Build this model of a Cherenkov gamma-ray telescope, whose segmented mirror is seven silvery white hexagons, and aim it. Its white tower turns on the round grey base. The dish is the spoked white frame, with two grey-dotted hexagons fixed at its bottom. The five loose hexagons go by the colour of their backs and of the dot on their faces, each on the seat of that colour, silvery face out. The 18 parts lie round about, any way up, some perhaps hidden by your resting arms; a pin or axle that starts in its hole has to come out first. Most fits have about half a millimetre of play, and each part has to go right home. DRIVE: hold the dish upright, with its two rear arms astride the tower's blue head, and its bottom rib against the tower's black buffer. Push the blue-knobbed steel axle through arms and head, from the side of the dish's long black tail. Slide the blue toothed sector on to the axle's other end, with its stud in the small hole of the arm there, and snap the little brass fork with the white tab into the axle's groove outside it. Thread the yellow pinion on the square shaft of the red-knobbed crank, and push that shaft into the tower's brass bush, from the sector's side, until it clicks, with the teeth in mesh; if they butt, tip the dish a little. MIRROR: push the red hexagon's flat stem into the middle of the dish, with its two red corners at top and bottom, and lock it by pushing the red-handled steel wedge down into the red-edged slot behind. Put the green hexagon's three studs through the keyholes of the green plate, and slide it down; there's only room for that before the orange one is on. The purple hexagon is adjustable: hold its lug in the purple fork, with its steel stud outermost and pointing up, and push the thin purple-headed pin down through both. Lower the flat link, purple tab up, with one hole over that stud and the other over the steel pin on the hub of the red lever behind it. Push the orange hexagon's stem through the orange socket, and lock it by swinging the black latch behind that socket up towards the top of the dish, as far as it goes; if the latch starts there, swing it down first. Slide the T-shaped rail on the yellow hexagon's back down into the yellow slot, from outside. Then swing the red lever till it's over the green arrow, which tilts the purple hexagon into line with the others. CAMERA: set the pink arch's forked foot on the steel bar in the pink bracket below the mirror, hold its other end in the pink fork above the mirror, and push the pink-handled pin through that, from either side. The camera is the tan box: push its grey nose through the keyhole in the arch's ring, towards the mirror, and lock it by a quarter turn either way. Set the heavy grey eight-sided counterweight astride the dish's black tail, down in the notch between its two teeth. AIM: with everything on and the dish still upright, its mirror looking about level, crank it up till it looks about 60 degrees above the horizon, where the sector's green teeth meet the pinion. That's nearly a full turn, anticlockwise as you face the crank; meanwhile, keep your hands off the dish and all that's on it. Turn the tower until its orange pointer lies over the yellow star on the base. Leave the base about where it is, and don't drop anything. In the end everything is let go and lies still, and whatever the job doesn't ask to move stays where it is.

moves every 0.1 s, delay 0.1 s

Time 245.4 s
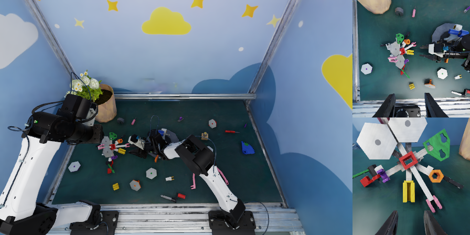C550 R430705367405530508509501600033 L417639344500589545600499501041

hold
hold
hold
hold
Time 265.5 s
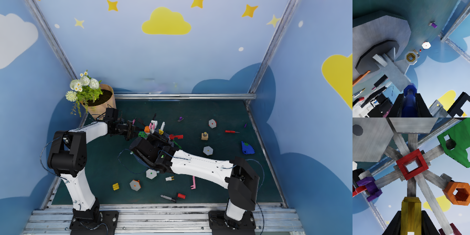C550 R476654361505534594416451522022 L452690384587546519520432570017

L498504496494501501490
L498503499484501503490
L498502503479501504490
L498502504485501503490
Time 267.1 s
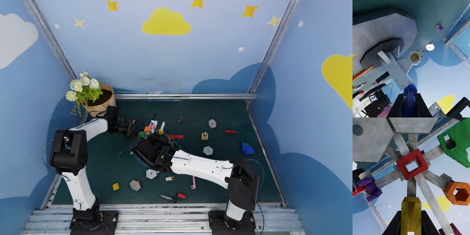C550 R476654361505534594416451522022 L451690383585552512523444579017

L496499509518501495490
L495499508516501496490
L495499507510500498490
L495499506505500500490
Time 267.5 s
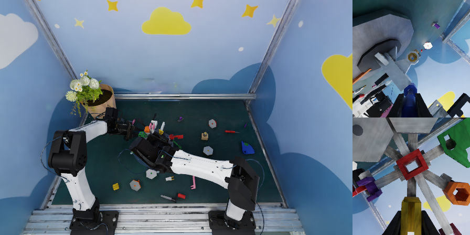C550 R476654361505534594416451522022 L451690383586548516521437574017

L494499505504500500490
L495499506504500499490
L495499506504500499490
L494499506504500500490
L494499506504500500490
L495499506504500500490
L495499506504500500490
L495499506504500500490
L495499506504500499490
L495499506504500499490
L495499505504500500490
L495500505503500500490
L495500505503500500490
L495500505503500500490
L497500504503499499490
L500500503502499498490
L501501501
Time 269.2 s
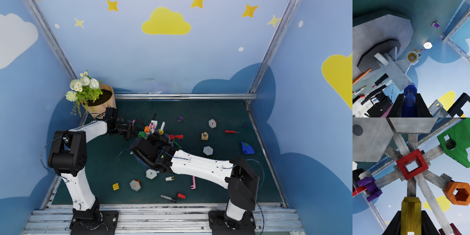C550 R476654361505534594416451522022 L451690384586548516522436574017

L502501500499499498490
L502501500
L502501500
L502501500
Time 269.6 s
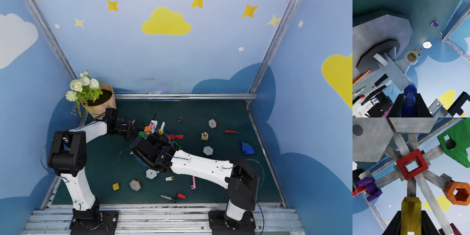C550 R476654361505534594416451522022 L451690384587547517521435573017

L502501500
L502501500
L502501500
L502500500
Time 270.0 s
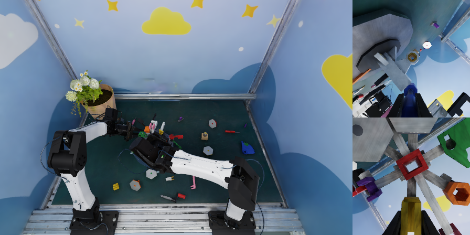C550 R476654361505534594416451522022 L451690383587546517520436574017

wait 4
L498500502
L495499503
L495499503
L496499502
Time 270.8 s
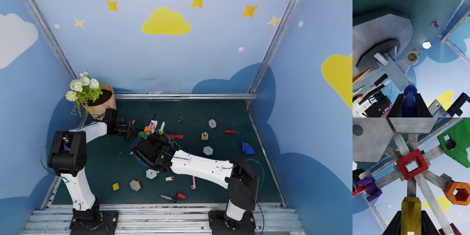C550 R476654361505534594416451522022 L451690383587546517519436575017

L496499502
L497499502
L497499502
L497499503
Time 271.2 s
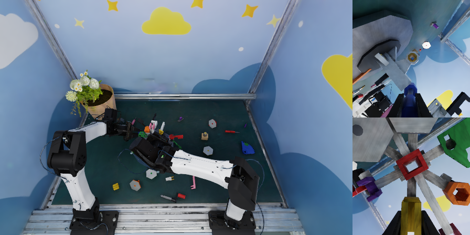C550 R476654361505534594416451522022 L450690383587546517519436574017

L497500502
L497500502
L498500502
L498500502
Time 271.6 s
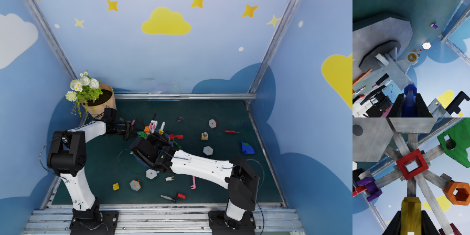C550 R476654361505534594416451522022 L449690384587547517520436574017

L500501502
hold
hold
hold
